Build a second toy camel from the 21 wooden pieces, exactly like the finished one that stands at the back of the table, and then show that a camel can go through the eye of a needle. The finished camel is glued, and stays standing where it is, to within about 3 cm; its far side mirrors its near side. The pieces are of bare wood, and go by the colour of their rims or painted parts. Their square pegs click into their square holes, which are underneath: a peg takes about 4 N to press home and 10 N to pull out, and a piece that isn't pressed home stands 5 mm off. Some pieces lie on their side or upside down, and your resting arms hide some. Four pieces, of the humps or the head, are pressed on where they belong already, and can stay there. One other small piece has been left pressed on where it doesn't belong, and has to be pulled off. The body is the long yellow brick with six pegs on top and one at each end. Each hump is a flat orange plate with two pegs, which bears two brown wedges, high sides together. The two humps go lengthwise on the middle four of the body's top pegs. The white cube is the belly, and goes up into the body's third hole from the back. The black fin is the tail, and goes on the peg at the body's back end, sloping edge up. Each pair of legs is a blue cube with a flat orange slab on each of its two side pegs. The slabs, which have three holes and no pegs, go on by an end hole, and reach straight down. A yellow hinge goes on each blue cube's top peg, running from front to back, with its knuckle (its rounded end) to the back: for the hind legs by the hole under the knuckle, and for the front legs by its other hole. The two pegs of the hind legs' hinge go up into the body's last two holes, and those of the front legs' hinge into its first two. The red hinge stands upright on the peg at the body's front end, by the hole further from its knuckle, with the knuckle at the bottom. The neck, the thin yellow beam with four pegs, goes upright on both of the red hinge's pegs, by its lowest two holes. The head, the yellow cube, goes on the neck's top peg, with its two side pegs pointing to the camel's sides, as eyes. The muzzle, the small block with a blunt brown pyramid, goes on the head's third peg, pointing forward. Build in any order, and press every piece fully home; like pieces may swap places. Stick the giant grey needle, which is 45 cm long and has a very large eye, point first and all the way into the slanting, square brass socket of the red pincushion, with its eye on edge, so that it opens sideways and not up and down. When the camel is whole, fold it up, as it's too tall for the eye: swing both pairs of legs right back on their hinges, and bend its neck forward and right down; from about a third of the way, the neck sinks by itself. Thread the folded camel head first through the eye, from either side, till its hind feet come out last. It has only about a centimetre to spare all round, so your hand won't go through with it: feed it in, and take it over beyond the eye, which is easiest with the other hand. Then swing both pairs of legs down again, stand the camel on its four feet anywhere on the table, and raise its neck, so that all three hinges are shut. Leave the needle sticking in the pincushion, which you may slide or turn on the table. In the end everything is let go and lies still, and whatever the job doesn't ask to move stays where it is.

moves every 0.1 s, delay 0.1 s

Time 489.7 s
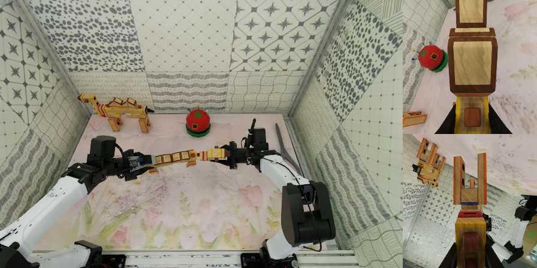C551 R507667363405528516498544410030 L453664354570557544518545413031

R496500506502499499490 L506498494500503497490
R496501509 L508499491499505497490
R497501510503500499490 L510499488498507496490
R498501512504501498490 L513499484498509495490
R496502512503495500490 L513498484498509495490
R495503513503490502490 L513498485498509495490
R493504512501485504490 L513498485498509495490
R493506508501483504490 L513498484498510495490
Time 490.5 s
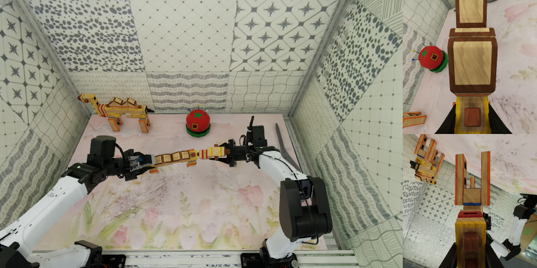C551 R506666365404525509503545411030 L453663354570556544519545413031

R493504504500483505490 L514498484499510496490
R494503501500484505490 L514498485499510496490
R494503497499486505490 L513498487500509496490
R493503494498488505490 L511498489500507497490
R494503491497492504490 L510498492500506497490
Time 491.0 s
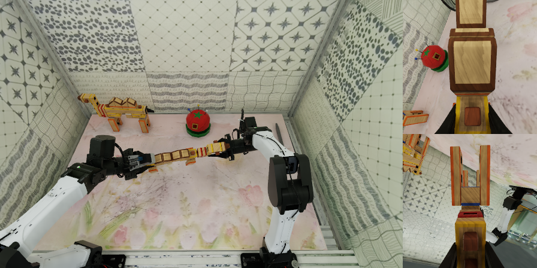C551 R505667368403521492517547413030 L453663355570555545520546413031

R494503490496494503490 L508497495501505497490
R493502491496496503490 L509496494501505497490
R491501493496496503490 L510494495502505496490
R488501493495496503490 L512493495502505496490
R486500492495496504490 L514491495502506495490
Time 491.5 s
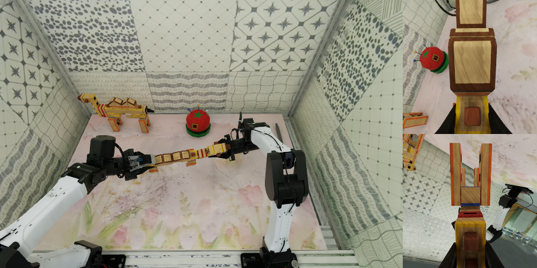C551 R505667367403520489519548414031 L453663354571555544518546413031

R484499491495496504490 L516489494503507494490
R483499490495495504490 L517488494503508493490
R483499490495495504490 L517488494503508493490
R485499490495495504490 L517488494503508493490
R485499490495495504490 L517488494503508493490
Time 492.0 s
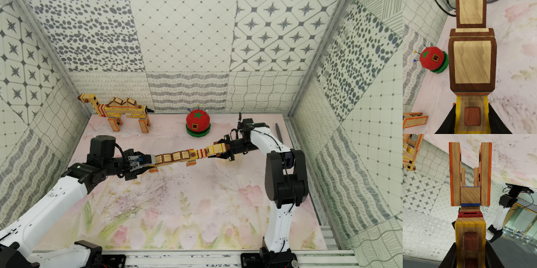C551 R504667367403520489519547414031 L453663354571555544518546413031

R485499490496495504490 L517488494503508493490
R485499491496495504490 L516488494503508493490
R485499491496495504490 L516488494503508493490
R485499491496496504490 L516488494503508493490
R485499491496496504490 L516488494503508493490
R483498489495495504490 L518486494504508493490
R482496487494494504490 L520484495505509492490
R481494485494494504490 L521481495506510492490
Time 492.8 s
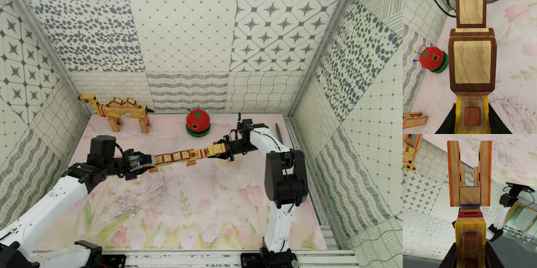C551 R504667367402519489519547414030 L454663355571556544518546413031

R479493483493493505490 L523479495507510491490
R479493484493493505490 L523480495507510491490
R479493484493493505490 L523480496507510491490
R479493484493493505490 L523480496507510491490
R479493484493493505490 L523480496507510491490
R479493484493493505490 L523480496507510491490
R479493484493493505490 L523480496507510491490
R479494484493493505490 L523480496508510491490
R479494484493493505490 L522480496507510491490
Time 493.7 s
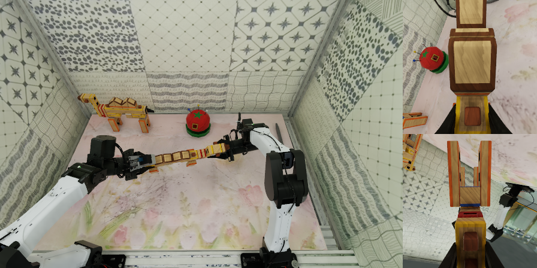C551 R504667367403519489519546413030 L454663354571556544518546413031

R485497488494495504490 L519479496507509492490
R490500492495497502490 L516479497507507492490
R493502494495498501490 L513483497506506493490
R496503496495498500490 L510486496504505495490
R495505496495498500520 L510487496504505495490
R495507496495498499520 L510488496504505495490
R500507498497499499518 L510489496504505495490
R506506501499499499500 L507489498504504496490
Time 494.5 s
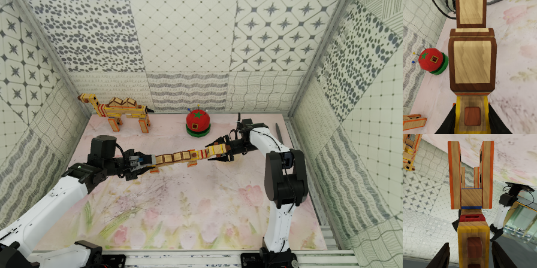C551 R504667366403519488520546413049 L455663354572555542517545412031

R514505504 L505490500504502497490
R520505506499499498500 L504491500504502497490
R520509505500500498500 L503491500501502497490
R516509500502500498500 L502493498497503497490
R511508497505499499500 L502494498492504497490
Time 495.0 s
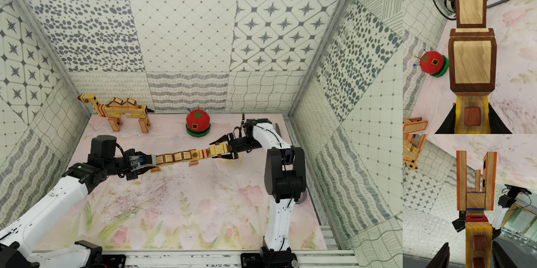C551 R509666369403521490519551416049 L455662354573554541516545412031

R510508498508498499500 L502495497489505496490
R514508500511499498500 L499497498485504496490
R518508501514499497500 L498500496481504495490
R523509502518499495500 L498503494478504494490
R526509502520498493500 L498505491475504493490
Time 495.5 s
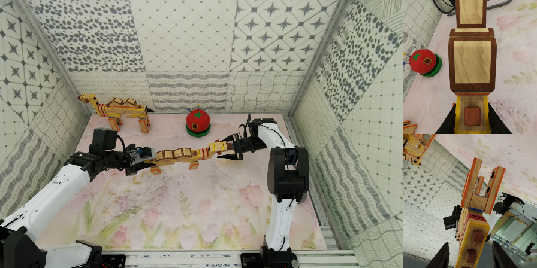C551 R515668370403524494520565427049 L455662356575558531515530406031

R531509501521498490500 L499505488475504491490
R534508501522497488500 L501504486475505490490
R536507501522497486500 L502504485477505489490
R537506501522497484500 L503504484479504488490
R536505501522496483500 L504511484483504489490
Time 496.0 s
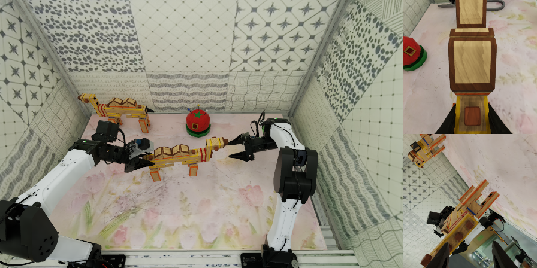C551 R528671373407537503529579446049 L453666358578560517516508402031

R535505502522496482500 L504517483486503491490
R531506501523495483500 L505519484489503492490
R528507499524494483500 L504521484490503493490
R522508495524493485500 L503514486491502493490
R518510492524492487500 L504506488493502493490
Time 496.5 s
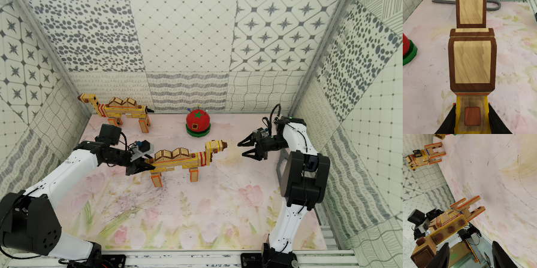C551 R540672373416552514547584471049 L454672357579559513515502401031

R512510490524491488500 L504501489493502493490
R509510490525491490500 L503500489493502493490
R504508488526490491500 L503500488493502493490
R501506488527490492500 L503500488493502493490
R498505488527489493500 L503500489493502494490
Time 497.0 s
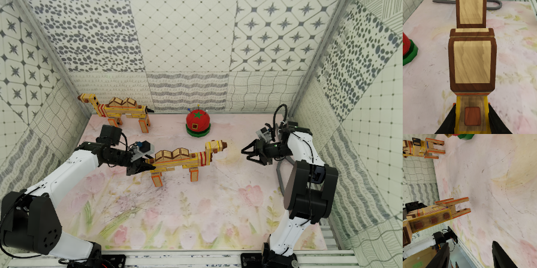C551 R542675368420555522557582501049 L454672357580559514515503401031

R495505488527489494500 L503500488493502494490
R493504487527488496500 L503500488493502494490
R490503486527488497500 L503500489493502494490
R486500485528487498500 L503500489493502494490
R484498485528487499500 L503500489493502494490
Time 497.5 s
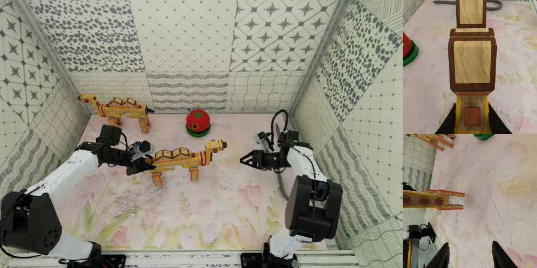C551 R540677361421553530561573532049 L454672358580559515515504401031

R482497484528486499500 L502500490493502494490
R480497484528486498500 L502500490494501495490
R478497482527485497500 L502501490494501495490
R478496482527485496500 L502500490494501495490
R479495482527486495500 L502501491495502496490
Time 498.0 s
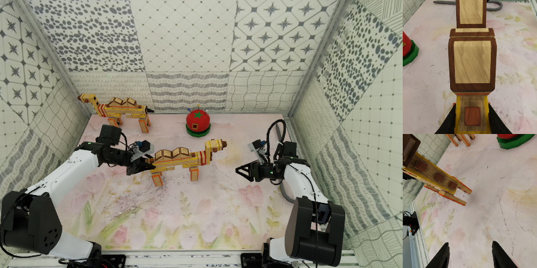C551 R534676353419547534557554562049 L454672358580558514516503401031

R478496481526486494500 L502501491495502496490
R478495480524487493500 L502501491495502496490
R478495481523488491500 L502501491495501496490
R480496483520491489500 L502501492496501496490
R484499486516494489500 L502501492496501496490
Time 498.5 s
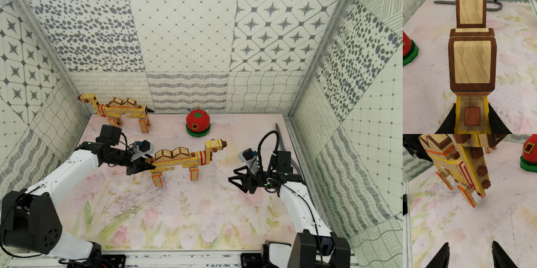C551 R525673343417544535549526583049 L454672358580558515516503401031

R489501492511497491500 L502501492496501496490
R493504495508499492500 L502502491495502497490
R494505497506501493500 L501502491495502497490
R494505496505501493500 L501502490495502497490
R495503497504501494500 L501502491495501497490
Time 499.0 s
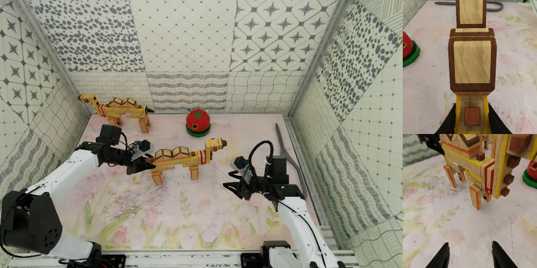C551 R521671339420545539547508588049 L454672358580558515516504401031

R495503498502502495500 L501502491495501497490
R495504498502502496500 L501502491495501497490
R495505497502502496500 L501502491496501497490
R497505500501502497500 L501502491496501497490
R499505502499502497500 L501502491496501497490
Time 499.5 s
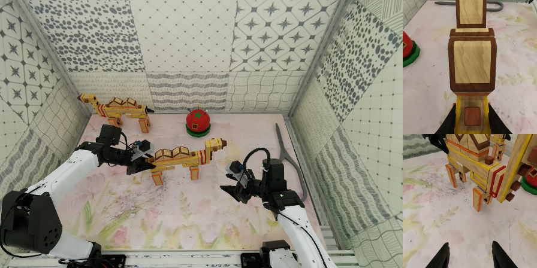C551 R519670337422546542547499588049 L454672358580558515516503401031

R500506504498502498500 L501501491496501497490
R500506503497502499500 L501501492496501497490
R499505502497501499500 L501500493497501497490
R499505502 L501499493497501497490
R499505502 L501499493497501497490
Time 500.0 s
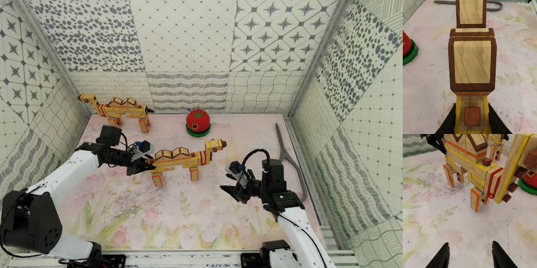C551 R519670338423546544549499587049 L453672358580558514516502401031

R499505502 L502499493497501498490
R499505502 L502499493497501498490
R499505501 L502499493497501498490
R499504501 L502499493497502498490
R499502501 L502499493497502498490
L501499493497501498490
L501499494498501498490
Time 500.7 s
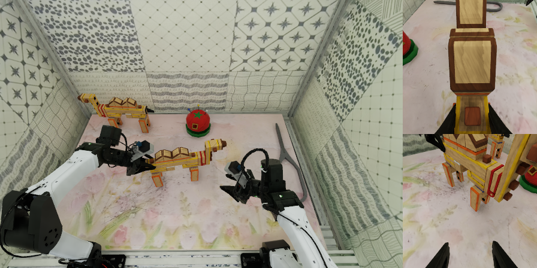C551 R519671338423548543549500587049 L454672358581558514516502401031

L501499494498501498490
L501499494498501498490
L501499494498501498490
L501499494498501498490
L501499495
L501498496
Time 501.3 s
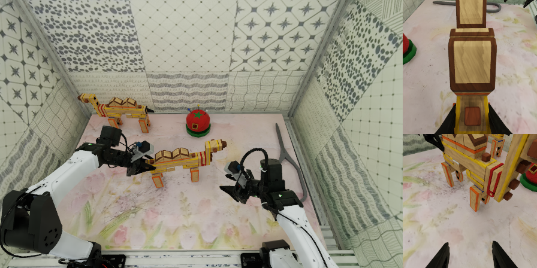C551 R519672338423548543549501587049 L454672357581557513516500401031

L500498497
L500499498
L500499498
L500499498
L500499498
L499502499
L499505500
L498508501500499501490
L497509502
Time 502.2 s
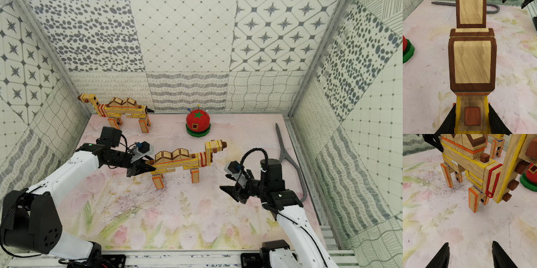C551 R519672338423548543549501587049 L454673356582557512515498401031

L497509503
L497507505502499502490
L497507506503499502490
L498507506503499502490
L497508505502499503490
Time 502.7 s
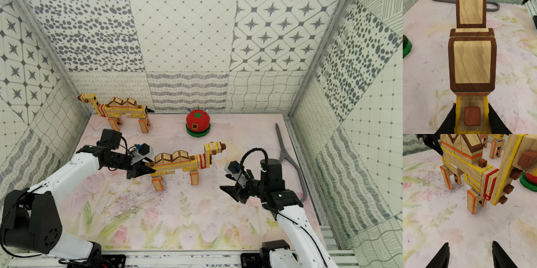C551 R519672338423548543549501587049 L453676356581557512516498401031

L497508505502499503490
L497508506502499503490
L496508506502499503490
L496508506502499503490
L497507506502499503490
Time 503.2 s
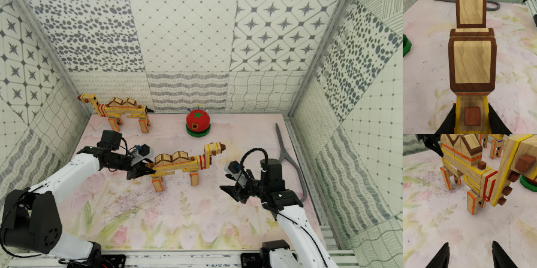C551 R519672338423548543549501587049 L453676356581557512516498401031

L497507506502499503490
L497507505502499503490
L498507505502499503490
L498507505502499503490
L497506506502499503490
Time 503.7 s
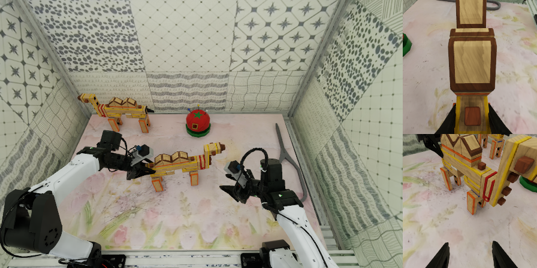C551 R519672338423548543549500587049 L453677355581557512516498401031

L498505506502499503490
L498505506502499503490
L498505506502499503490
L498505506502499503490
L498505506502499503490
L497505505502499503490
L497505505501499503490
L497505505501499503490
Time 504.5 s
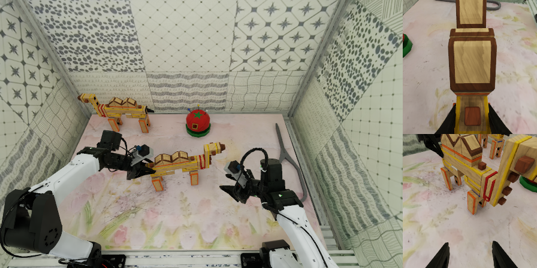C551 R519672338423548543549500587049 L453677356581557513517498401031

L498505505501499503490
L498505505501499503490
L497505505501499503490
L497505505501499503490
L497505505501499503490
L497505505501499503490
L497505505501499503490
L498505504501499503490
L498505504501499503490
L498503504
L499502503
L499501503
L500501503
L496509501499499504519
L494514500497498506519
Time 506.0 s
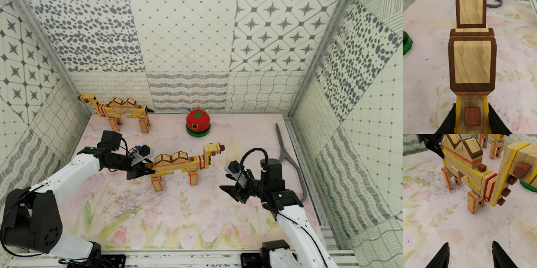C551 R519672338423548543549500587049 L452678356580558513517499401032

L492519499496497508518
L488525496493496511500
L487529494491495513500
L486531494490495514500
L486532493490495514500
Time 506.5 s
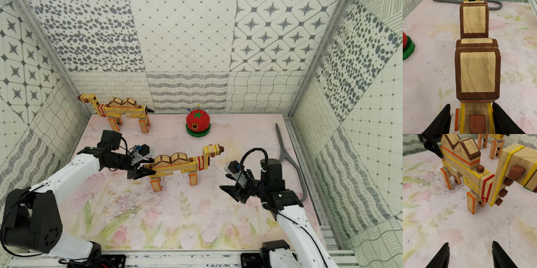C551 R519672338423548543549500587049 L453677357581557514517501401049

L485530491489496519500
L485528490487496523500
L485526490487496527500
L486525489488497529500
L484527487488497530500
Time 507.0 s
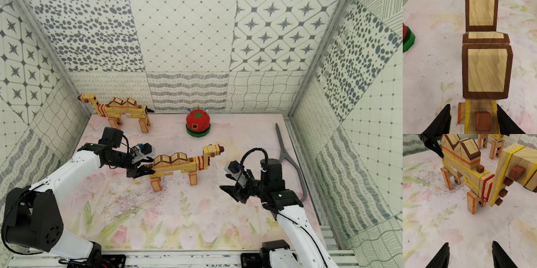C551 R519672338423548543549500587049 L452677358573567514518501402049

L482529487488497530500
L480529487488496529500
L480528487488496528500
L479526486489497527500
L479524487489497526500
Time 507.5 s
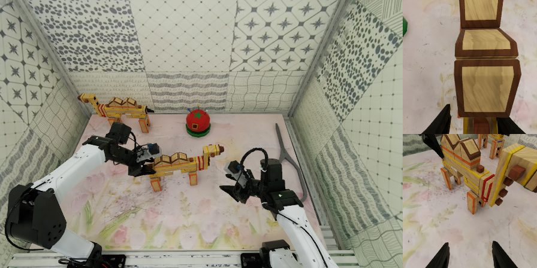C551 R519672338423548543549500587049 L452678358560579512517502401049

L480523487490496524500
L480522487490496523500
L480522487491496520500
L481522488491496518500
L481522489491497516500
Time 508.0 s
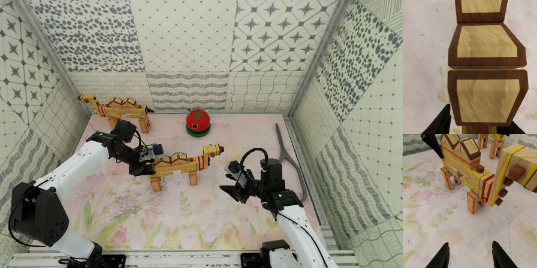C551 R519672338423548543549500587049 L451679357551585511517502402049

L483521489492497515500
L484519489492497514500
L484519489493497513500
L484519489493498513500
L484519489493498513500
L484518489493498513500
L484519489493498513500
L484519489493498513500
L484518489493498513500
L484519489493498513500
L484518489493498513500
L484519489493498513500
L484519489493498513500
L484518489493498513500
L484518489493497513500
L484518489493497513500
L484519489493498513500
L484519489493498513500
L484518489493498513500
L484519489493498513500
L484518489493498513500
L484518489493498513500
L484514488494498513500
L484510487495499512500
L484510487495499512500
